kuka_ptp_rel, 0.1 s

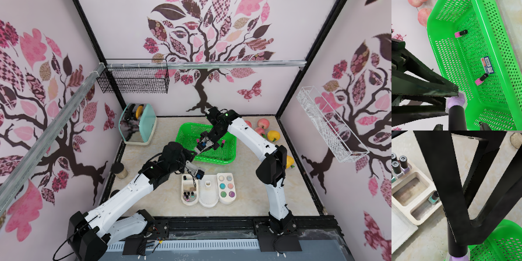R joints 36 123 125 -80 -40 -102, 299 48 219, -24 62 -75, 66 67 34, 17. L joints -40 62 51 -24 2 95, 263 82 233, 62 -54 -56, -38 42 -82, 29. Camera -132 65 887, 64 0 -76, -1 -100 -1

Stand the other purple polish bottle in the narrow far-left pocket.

R: GRIP(2.6)
L: PTP_REL {A1 0.08, A2 -0.05, A3 0.02, A4 -0.07, A5 0.07, A6 0.05}
L: GRIP(29.6)
